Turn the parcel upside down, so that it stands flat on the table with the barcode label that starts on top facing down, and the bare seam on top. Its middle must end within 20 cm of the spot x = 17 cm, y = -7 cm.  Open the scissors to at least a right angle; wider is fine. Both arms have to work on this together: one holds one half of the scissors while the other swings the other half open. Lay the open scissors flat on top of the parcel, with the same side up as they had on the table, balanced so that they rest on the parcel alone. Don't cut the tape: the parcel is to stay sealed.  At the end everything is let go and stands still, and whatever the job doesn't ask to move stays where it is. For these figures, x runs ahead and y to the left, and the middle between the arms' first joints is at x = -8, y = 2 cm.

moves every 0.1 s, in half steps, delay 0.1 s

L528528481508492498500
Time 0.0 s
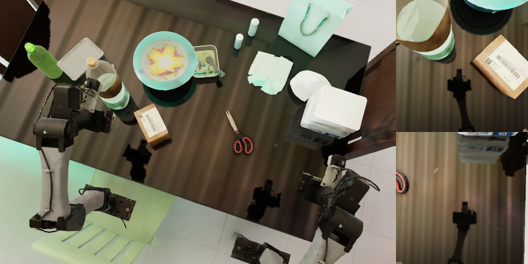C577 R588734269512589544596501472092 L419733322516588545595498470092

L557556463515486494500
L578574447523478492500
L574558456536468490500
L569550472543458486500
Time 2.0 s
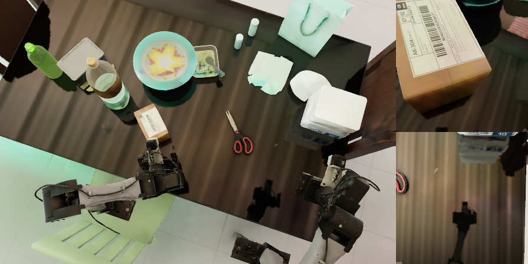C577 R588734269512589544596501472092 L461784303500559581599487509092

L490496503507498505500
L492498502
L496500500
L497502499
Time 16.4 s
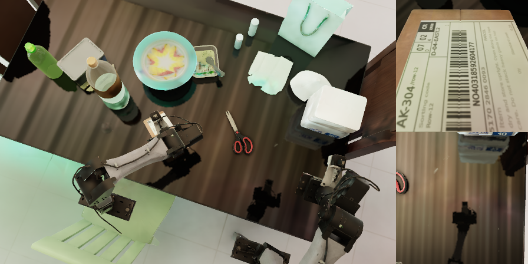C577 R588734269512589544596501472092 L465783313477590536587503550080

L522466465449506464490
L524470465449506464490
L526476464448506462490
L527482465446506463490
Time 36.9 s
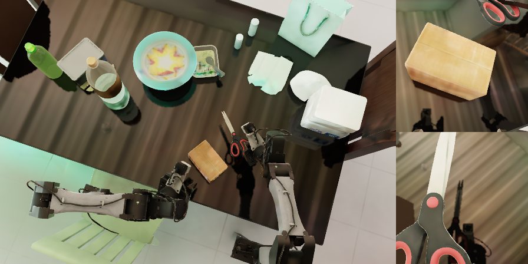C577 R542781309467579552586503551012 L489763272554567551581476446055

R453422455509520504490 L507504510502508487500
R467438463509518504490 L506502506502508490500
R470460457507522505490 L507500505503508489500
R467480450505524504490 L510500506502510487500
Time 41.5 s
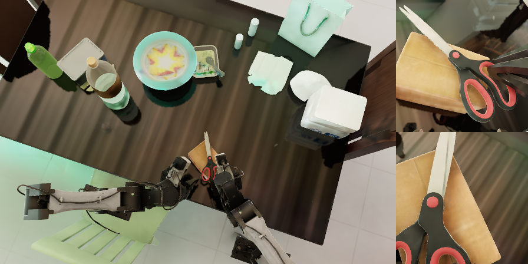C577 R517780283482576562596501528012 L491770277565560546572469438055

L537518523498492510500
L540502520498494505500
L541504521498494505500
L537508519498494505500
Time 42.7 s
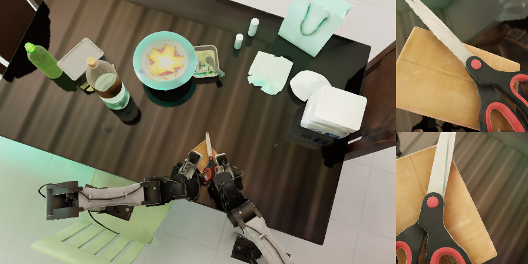C577 R518780282483577562596499527012 L497779283554569549579478443055

R493496504 L506514503498498505500
R493494504 L506514503499498507500
R493496504 L506514503499498507500
R493496504 L506514503499498507500
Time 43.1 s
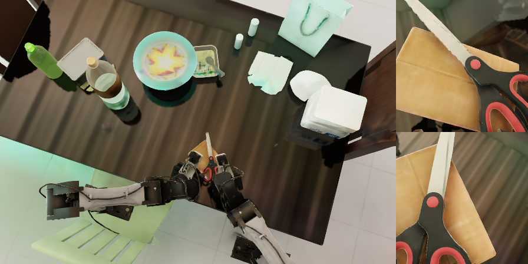C577 R518780282484577562596499527012 L498780283554569548579478443055

R493496504 L502512504498498505500
R496496505 L496506502
R497496504 L496502500
R497496504 L497502499
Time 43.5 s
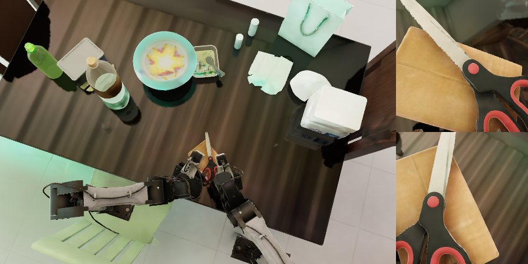C577 R518780282482577561596500528011 L499781284553570549580479443055

R500496504
R500496504
R500496504
R500496504
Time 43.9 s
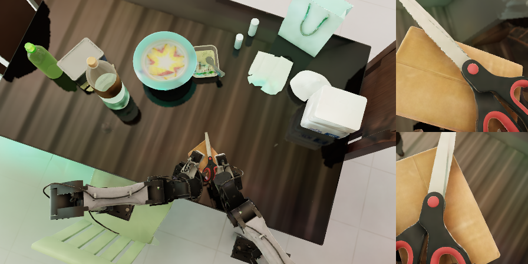C577 R518780282482577561596500528011 L499781284553570548580479443055

R502498504
R502498504
R501498502
R501498502
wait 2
L496500502506512508460
L494498506511522512460
L492496506517532518473
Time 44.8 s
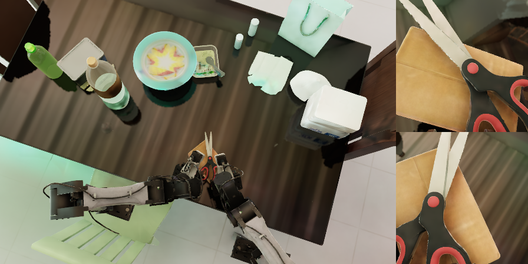C577 R517780283482577562596500528011 L499781284552570548579481442026

L491494505517540520493
L490490503517544520495
L490488503520546521500
L491488505516552514500
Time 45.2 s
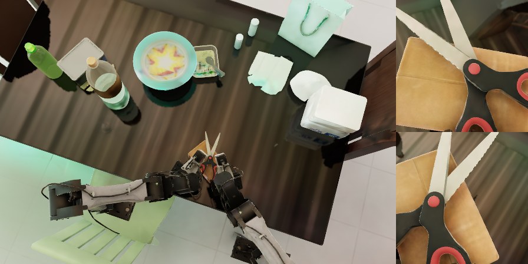C577 R517779283482576562596500528011 L498781286552572546571492430013

L489490506511558508505
L490492507507564501500
R503504496 L490494507505566497500
R503504496 L496496509506566494500
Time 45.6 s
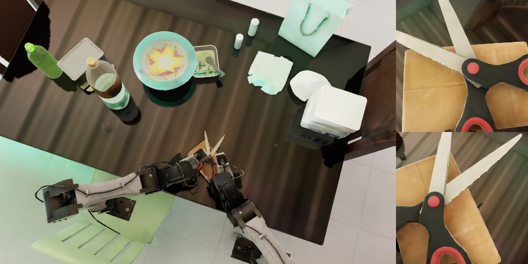C577 R517779283481576563596501528011 L496780289558574534553498415012

R504504495 L498496508505566493500
R504504495 L498496508505566493500
R504504495 L500496509505566493500
R507504496 L506496511505566493500
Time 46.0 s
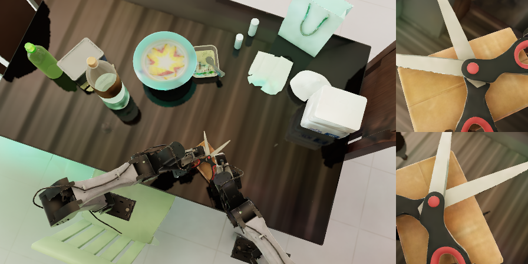C577 R516779283480576562596501529011 L494780292566573515526497403012

R505504497 L508496511503564494500
R504502500 L508494511503564494500
R504502498 L508492511503564494500
L507492512502562492500
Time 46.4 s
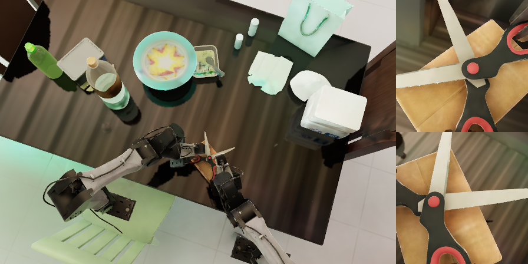C577 R517779283481576562596501528011 L495781296568573495496496400012

L507492512502562492500
L506492511502562492500
L506492511502562492500
L507492510500560491500
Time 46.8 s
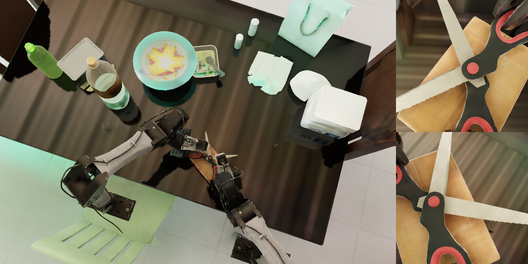C577 R517779283482576562596500528011 L497781299564573475467496406012

L506492508500560491500
R496508500 L498500501500544491500
R493516499 L491506496498526492500
R490520498 L486510494498512492500
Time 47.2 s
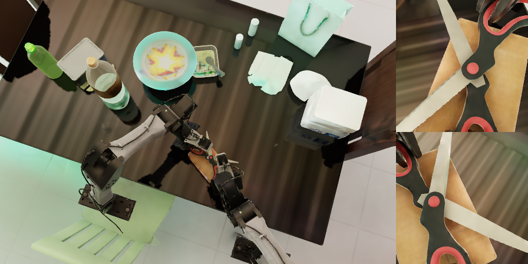C577 R518780283482576562596500527011 L499781302556572460445497417012

R492522502 L489512497498508492500
R495528503 L492518498496506493500
R497534504 L494524497497504495500
R497538504 L494528497495504496500
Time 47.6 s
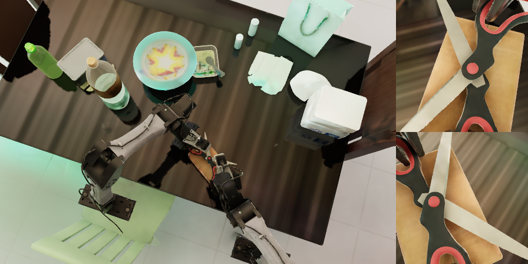C577 R517780282481577562596500529011 L499781301556572459442499418012

R499534503 L495526496497502495500
R500528504 L496520497497502495500
R500524504 L496514497497502495500
R501520506 L497510499497502495500
